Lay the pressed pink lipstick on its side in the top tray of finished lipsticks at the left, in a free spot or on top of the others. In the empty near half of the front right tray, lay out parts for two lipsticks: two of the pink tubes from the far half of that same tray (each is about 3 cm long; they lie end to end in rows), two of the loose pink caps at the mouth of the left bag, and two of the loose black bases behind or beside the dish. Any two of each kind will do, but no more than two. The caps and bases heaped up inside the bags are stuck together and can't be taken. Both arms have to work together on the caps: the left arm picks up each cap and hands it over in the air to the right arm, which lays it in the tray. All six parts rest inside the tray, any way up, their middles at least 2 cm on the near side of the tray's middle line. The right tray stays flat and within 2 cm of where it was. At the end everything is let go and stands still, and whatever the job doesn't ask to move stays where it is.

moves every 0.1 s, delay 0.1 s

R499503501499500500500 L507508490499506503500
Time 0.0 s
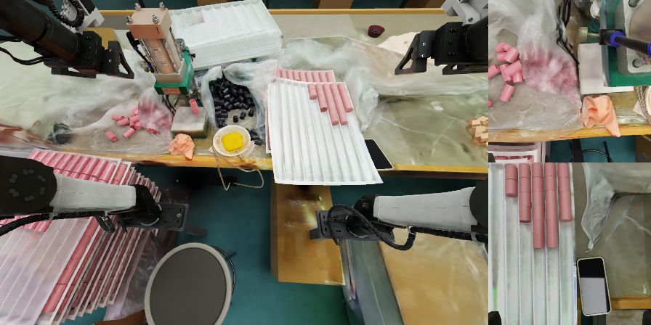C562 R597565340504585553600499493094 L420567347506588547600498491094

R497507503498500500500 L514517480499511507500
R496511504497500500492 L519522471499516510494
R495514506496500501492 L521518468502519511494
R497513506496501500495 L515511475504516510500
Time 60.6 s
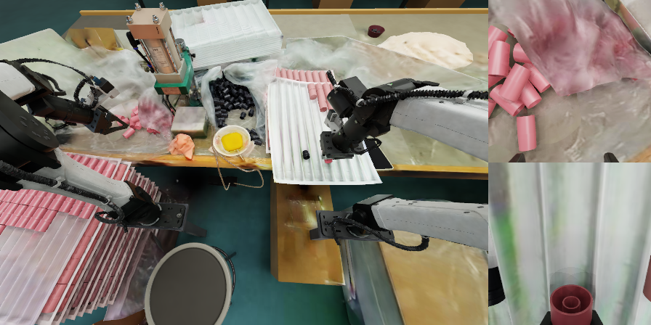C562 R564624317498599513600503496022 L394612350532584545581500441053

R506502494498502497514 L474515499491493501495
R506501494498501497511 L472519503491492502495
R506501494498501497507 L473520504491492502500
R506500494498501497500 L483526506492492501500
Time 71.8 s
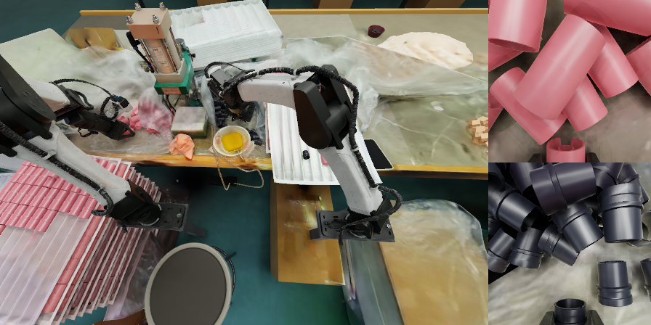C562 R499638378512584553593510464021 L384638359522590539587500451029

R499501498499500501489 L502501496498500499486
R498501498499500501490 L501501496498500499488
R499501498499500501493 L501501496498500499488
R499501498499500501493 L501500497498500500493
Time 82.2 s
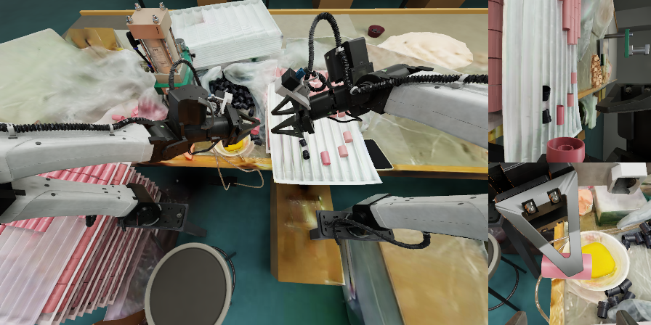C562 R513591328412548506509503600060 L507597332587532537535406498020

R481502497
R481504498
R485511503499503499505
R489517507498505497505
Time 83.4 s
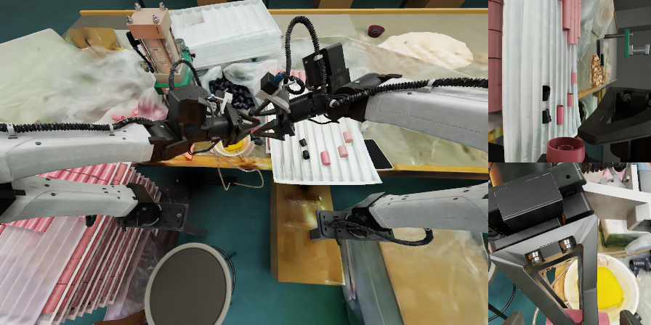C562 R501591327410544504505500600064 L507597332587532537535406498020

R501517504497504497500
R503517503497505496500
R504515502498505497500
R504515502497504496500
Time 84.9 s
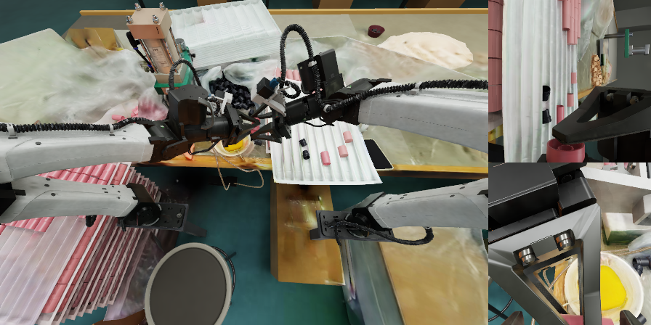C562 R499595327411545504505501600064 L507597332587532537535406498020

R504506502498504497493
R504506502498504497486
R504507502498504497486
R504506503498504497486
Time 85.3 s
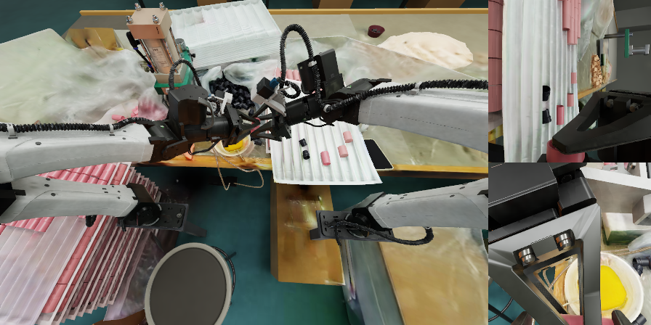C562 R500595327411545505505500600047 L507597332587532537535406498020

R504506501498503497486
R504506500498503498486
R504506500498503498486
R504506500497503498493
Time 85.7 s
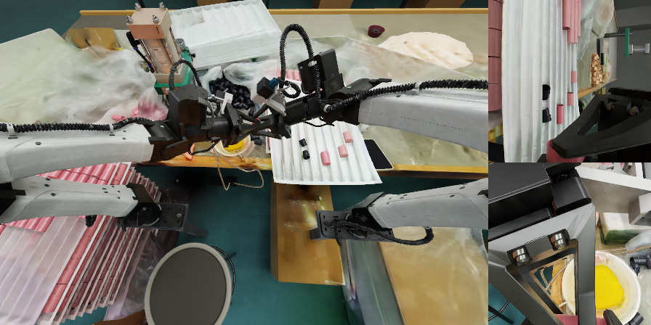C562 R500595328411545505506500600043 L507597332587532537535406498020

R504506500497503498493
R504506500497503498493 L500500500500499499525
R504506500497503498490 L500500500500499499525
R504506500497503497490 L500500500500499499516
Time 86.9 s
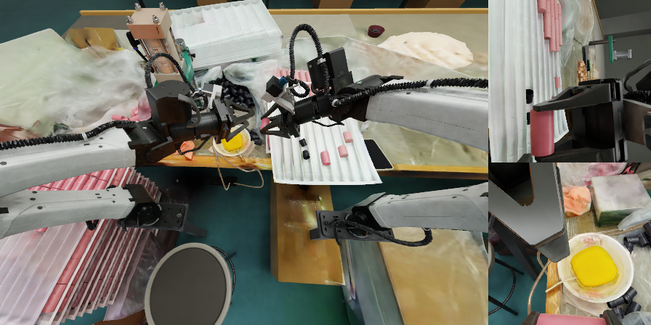C562 R508597330414551508511504599043 L500586331588523542528404493045

R541508497501495488490 L471505481493503508500
R534506497501495490490 L477506483494504507500
R534510495499494489490 L485498485494504507512
R537515495498494487490 L491490487494505507512
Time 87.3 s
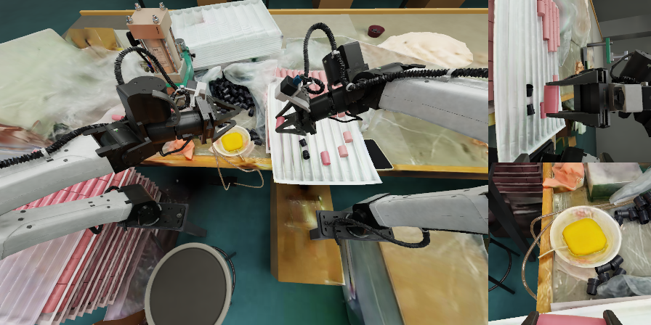C562 R518598331419558508511501599043 L493583328587524543530405494050

R544518498497496485490 L492477488495504506507
R536517497498496487490 L493480490496504504500
R537516494498495487490 L493482489496504505512
R540516495497495487490 L492485489495503506512
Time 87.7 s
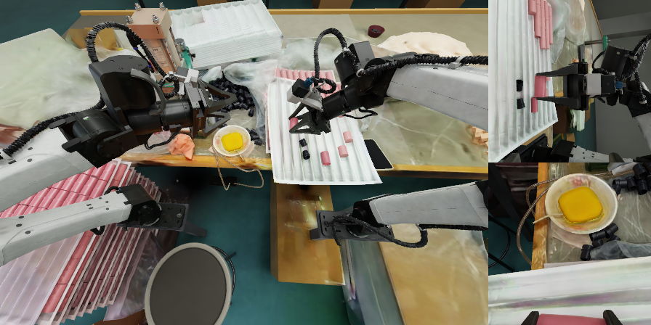C562 R529602333425566507509500600043 L491573326587525542530405494062

R548516498497496487490 L492477488495503505506
R538514495497496489490 L493482490496503504500
R537514492496495488490 L493486491496503504509
R539513492496495488490 L493490491495503505509
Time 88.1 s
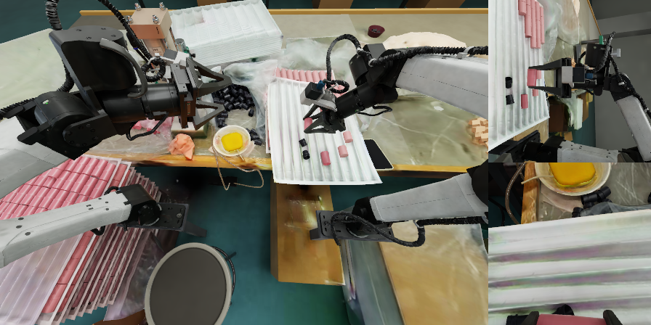C562 R541606335432573507509499600043 L489563324587525542530405495073

R546514494496495487490 L494486491495503505505
R538512493495496489490 L496490492496504505500
R530522489495495489490 L499501494496504505500
R525531488494495489490 L500512496495503505500
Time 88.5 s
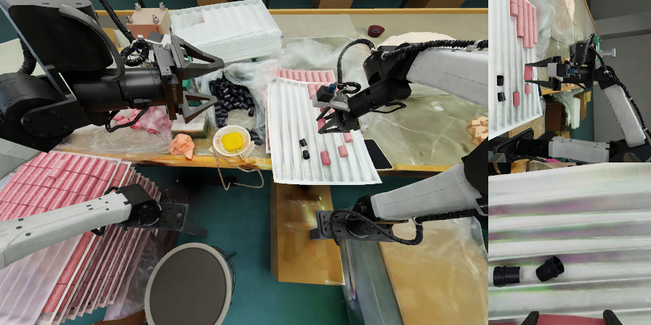C562 R552610337439579508509497600043 L487554322587525542530405494079

R521530488494496490490 L501514496495503505500
R516536488494497493490 L501512497496503504500
R510538489495497495490 L502512498496503504500
R506530489495497497490 L502511498496503504500
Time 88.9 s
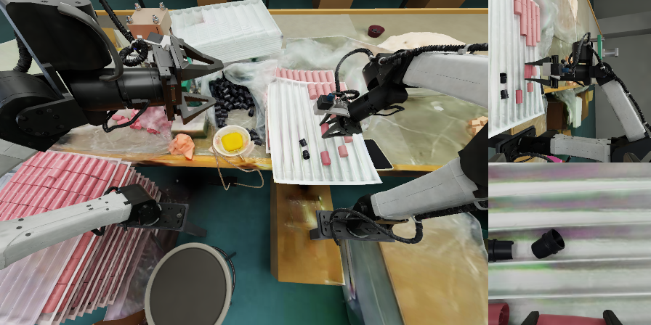C562 R557617337445583505506498600043 L486555322587527541531405495079

R506520491496498497490 L502511498496503504500
R505510492497498498514 L502510498497503504500
R504508490496498498513 L502509498497503503500
R504508488495498498510 L502509498497503503500
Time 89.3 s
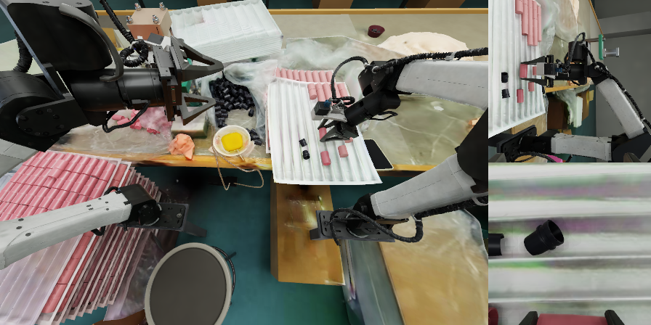C562 R557621337446584505506498600054 L486555322587527541532405496079

R504507488495499498500 L502509498497503503500
R504493488495499498500 L503509499497503503500
R504480488495499499500 L503509499497503503500
R504466488495499499515 L503509499497503503500
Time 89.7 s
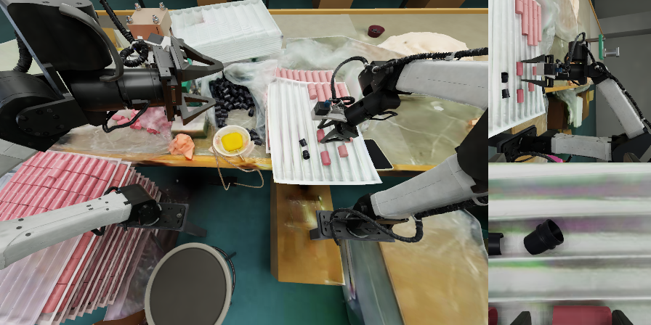C562 R557621337446584505505498600054 L486555322587527541532405496079

R504459487495499499515 L502509498497503503500
R503461484495499499508 L502509498497503503500
R503466480494499499500 L501507498498503503500
R503477479493499499500 L501507499498502503500
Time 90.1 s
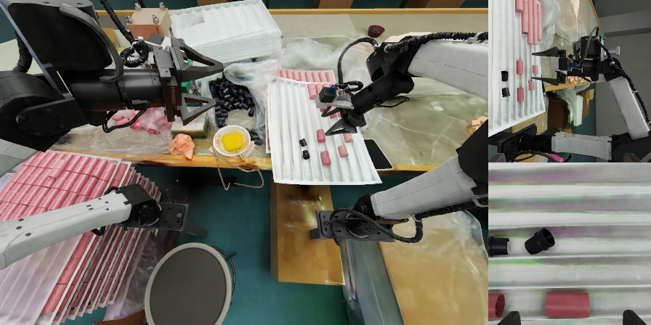C562 R557610339446584506505496600068 L486556322587528540532405496079

R503481480493499499512 L501506499498502503500
R503483481494499499512 L502506499498502502500
R504482483495499499506 L502506499498502502500
R504483484496499499500 L502505499498502502500
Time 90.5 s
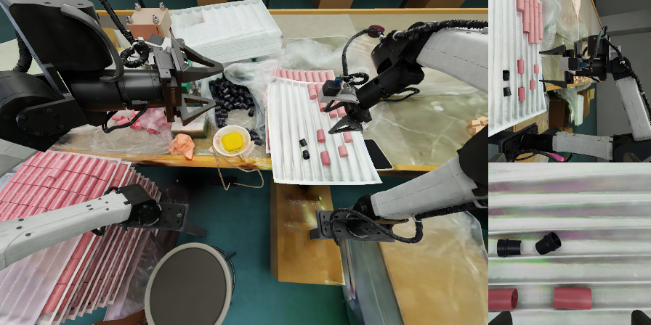C562 R557605338446584504505498600080 L486556321587528540532405496079

R503484484496499499500 L502505499498502502500
R503484484496498499500 L502505499498502502500
R503484485496498499500 L502505499498502502500
R503484485496499499500 L502505499498502502500
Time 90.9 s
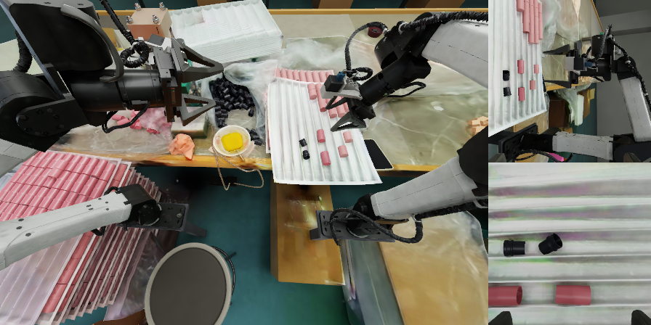C562 R557601338446584504505498600080 L486556321587528540532405496079

R503489485496499499500 L501505499
R503492484496499499500 L501503500
R503494485496499499500
R503494485496499499500
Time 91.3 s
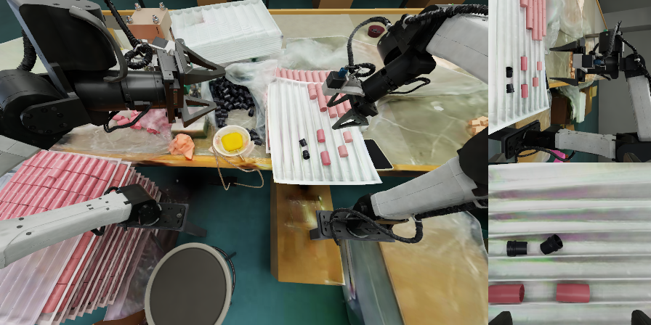C562 R557600338446584504505499600080 L487557321587530538534406497079

R503494486496499499500
R503494486496499499500
R503494486497499499500
R503494487497499499500
R503494487497499499500
R504494487497499499500
R503494487497499499500
R503494487497499499500
R503494487497499499500
R503494487497499499500
R503494487497499499500
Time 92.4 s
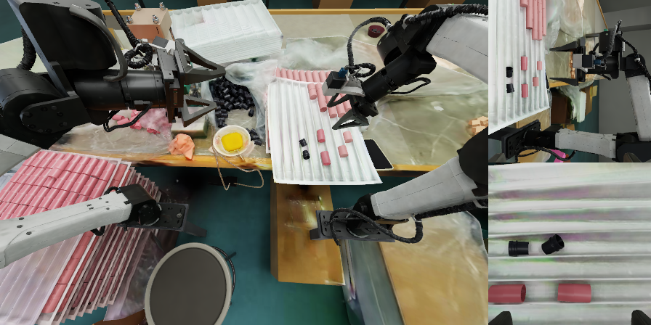C562 R557600337446584503505500600080 L487557321587530538534406497079

R503494488497499499500
R503496490
R502498493
R501500495
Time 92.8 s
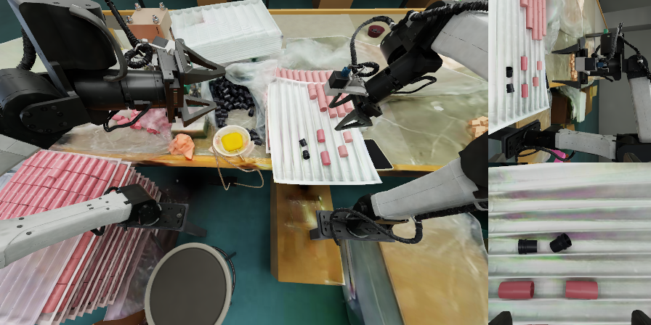C562 R558598335446584502505501600080 L487557321587530538534406497079

R501500497
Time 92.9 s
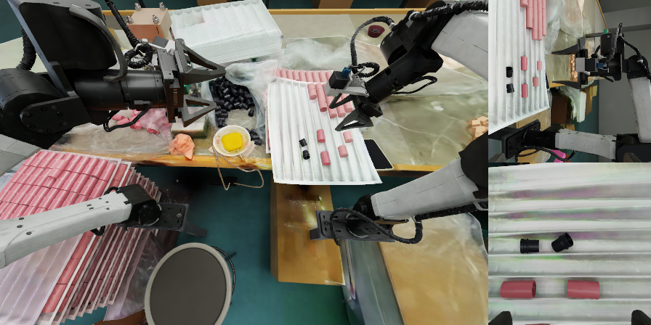C562 R558598335446584502505501600080 L487557321587530538534406497079

done
